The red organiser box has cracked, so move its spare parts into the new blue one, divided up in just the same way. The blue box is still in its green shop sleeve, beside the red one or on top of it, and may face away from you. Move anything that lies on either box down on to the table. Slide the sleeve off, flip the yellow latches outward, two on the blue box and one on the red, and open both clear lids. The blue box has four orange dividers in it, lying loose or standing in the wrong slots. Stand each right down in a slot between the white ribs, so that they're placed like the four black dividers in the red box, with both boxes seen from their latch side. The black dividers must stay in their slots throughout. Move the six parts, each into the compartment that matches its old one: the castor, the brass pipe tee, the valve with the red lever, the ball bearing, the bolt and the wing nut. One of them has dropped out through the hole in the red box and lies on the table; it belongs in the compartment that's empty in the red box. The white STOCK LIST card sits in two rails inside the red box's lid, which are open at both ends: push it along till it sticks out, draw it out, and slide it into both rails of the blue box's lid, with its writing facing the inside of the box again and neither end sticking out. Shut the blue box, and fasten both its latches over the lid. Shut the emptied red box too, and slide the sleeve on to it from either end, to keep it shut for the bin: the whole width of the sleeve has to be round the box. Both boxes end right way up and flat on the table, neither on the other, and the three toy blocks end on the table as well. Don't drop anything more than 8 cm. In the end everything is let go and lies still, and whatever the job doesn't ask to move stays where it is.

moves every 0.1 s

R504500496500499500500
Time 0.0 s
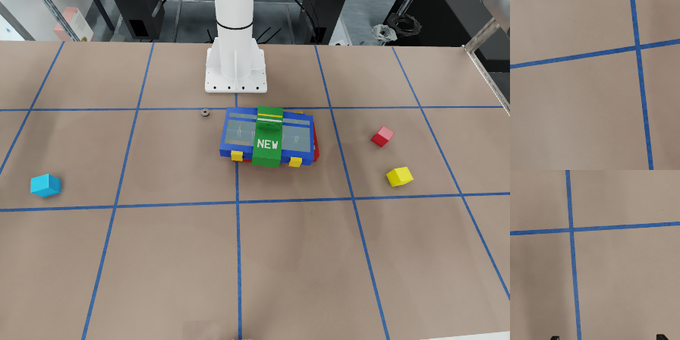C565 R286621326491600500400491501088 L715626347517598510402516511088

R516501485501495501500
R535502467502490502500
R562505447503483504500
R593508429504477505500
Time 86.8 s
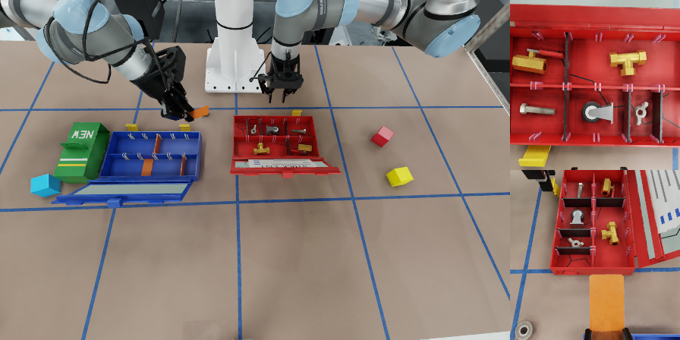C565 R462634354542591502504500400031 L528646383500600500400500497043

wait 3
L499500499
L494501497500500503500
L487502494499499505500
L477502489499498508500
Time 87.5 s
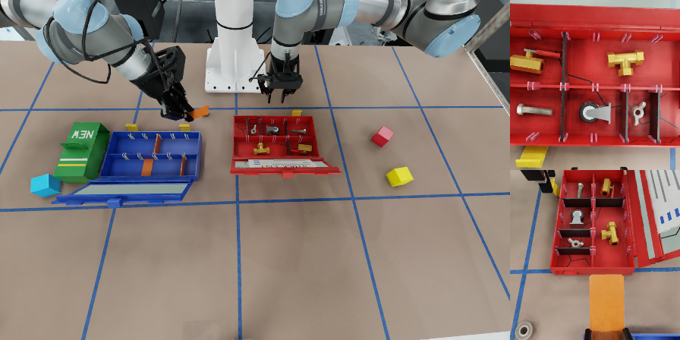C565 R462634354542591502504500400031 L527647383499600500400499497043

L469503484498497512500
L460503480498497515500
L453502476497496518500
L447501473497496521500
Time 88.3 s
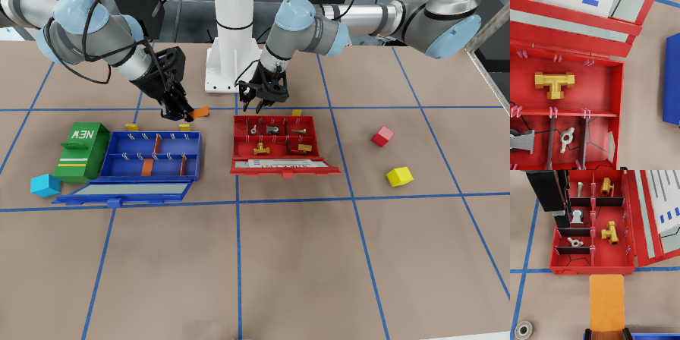C565 R462634354542591502504500400031 L504647372468595495406468492043

L442485467497498529500
L446481468497498530500
L451478470498499530500
L456475472498500530500
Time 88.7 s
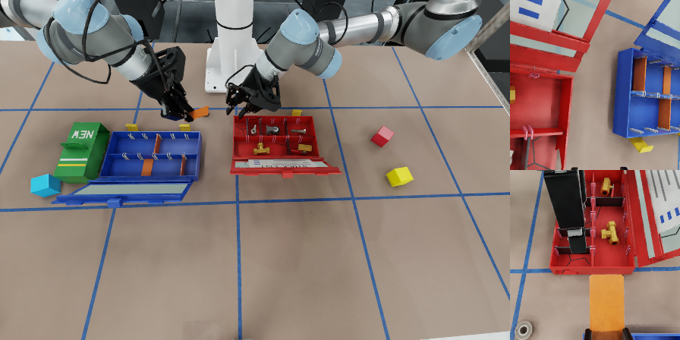C565 R462634354542591502504500400031 L491643364446584492417445491043

L462472475498501530500
L469471478498502529500
L475470481498503528500
L481470484499503526500
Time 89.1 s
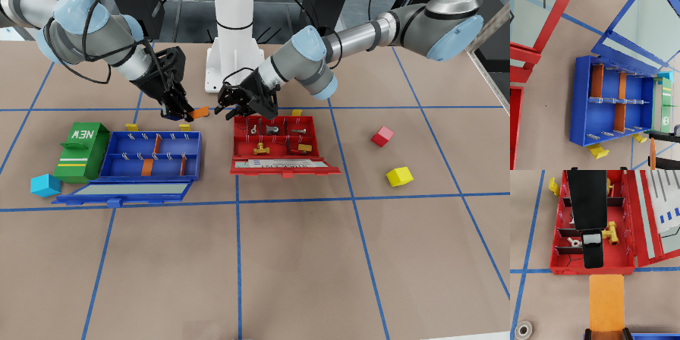C565 R462634354542591502504500400031 L482637359427568492432427493043

L487471487499504524500
L492472489499504522500
L496475491499504520500
L499477493499504517500
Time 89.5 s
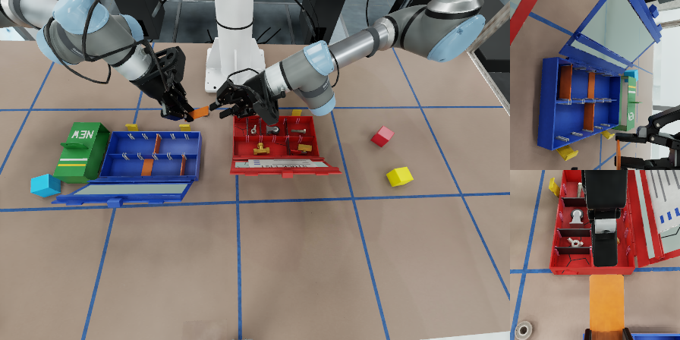C565 R462634354542591502504500400031 L480630356416553494447415495043

L501481495499504515500
L502484497499503512500
L502489498499502508500
L501492498499502505500
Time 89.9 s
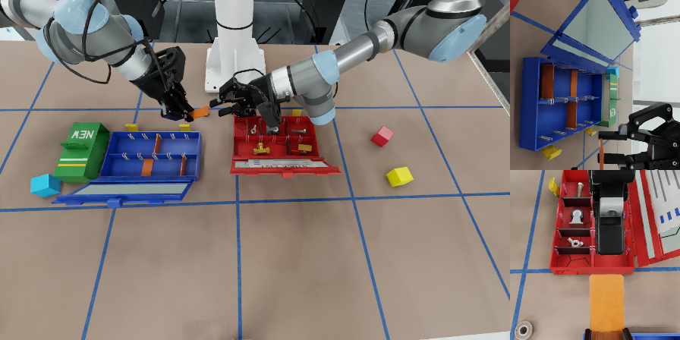C565 R462634354542591502504500400031 L480626355410544496456410497043

L501495499499501503500
L500497499
hold
hold
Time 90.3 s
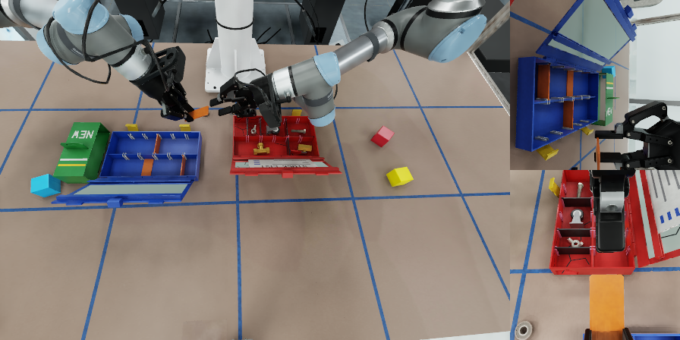C565 R462634354542591502504500400031 L480626355410542496458409498043

hold
hold
hold
hold
L497502499500500500481
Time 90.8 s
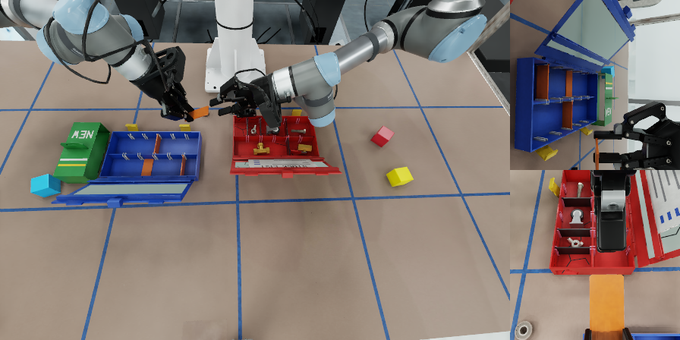C565 R462634354542591502504500400031 L480625355409542496458409499043

L494504499500500500481
L491505499500500500481
L490506500
L489506501500500500491
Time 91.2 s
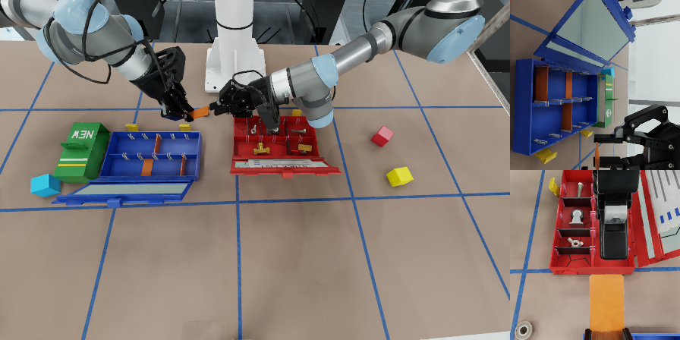C565 R462634354542591502504500400031 L478626354409542496458409499024

L490506502
L490505502
L491505502
L492505502
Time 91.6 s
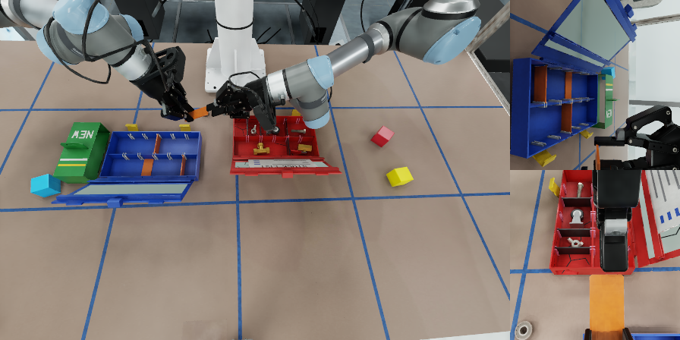C565 R462634354542591502504500400031 L476627354409542496458409499024

L493504502
L493504502
L495503502
L495503502
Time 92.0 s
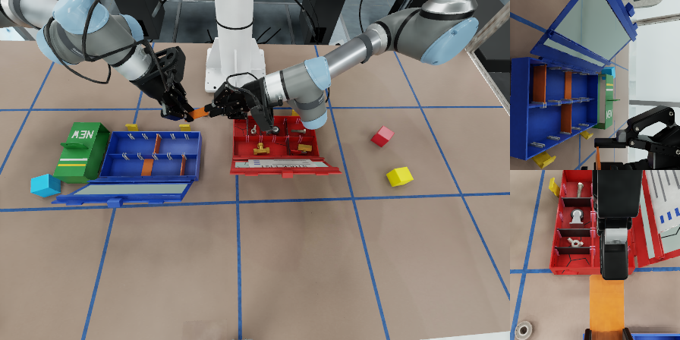C565 R462634354542591502504500400031 L475628354409542496458409499024

L495503502
L495503502
L495503502
L495503503
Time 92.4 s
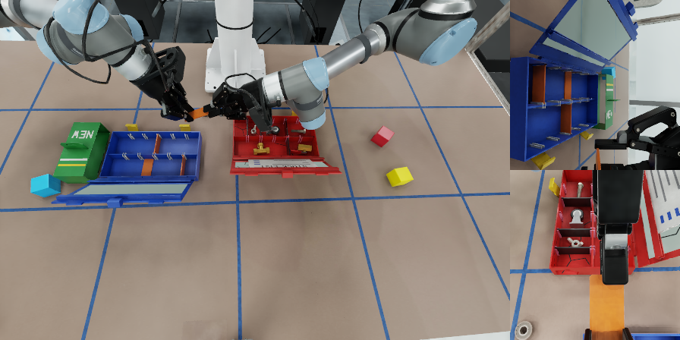C565 R462634354542591502504500400031 L474629354409542496458409499024

L496502503
L496502503
L496502502
L496503502
